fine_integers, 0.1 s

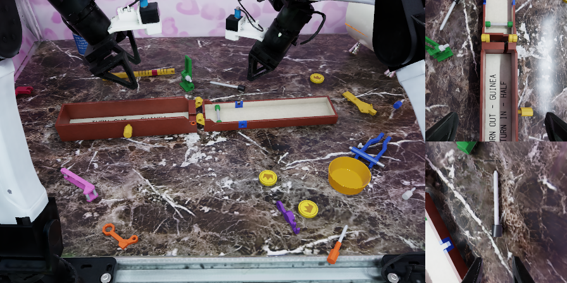R 471 -43 59, 10 42 -90, 90 -42 -9, 29. L 362 208 145, 0 -49 -87, -100 -8 5, 89. Camera -219 45 540, 70 1 -72, 0 -100 -2
47060,-4341,5866,-23723,-14756,-4566,2892,36190,20774,14520,20126,-18374,4768,8919

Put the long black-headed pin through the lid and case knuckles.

46942,-3453,5437,-23362,-15027,-4733,2774,36163,20776,14522,20125,-18371,4756,8886
